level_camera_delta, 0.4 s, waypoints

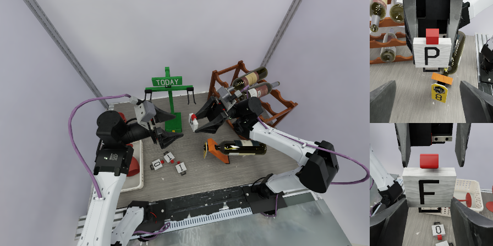R 38 441 280, -92 -21 -34, -35 0 94, 50. L -33 415 259, 93 -1 36, 36 1 -93, 74. Camera 824, 0 84 54, 100 1 0

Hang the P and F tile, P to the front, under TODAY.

R500501501500500500490 L501503499498501500500
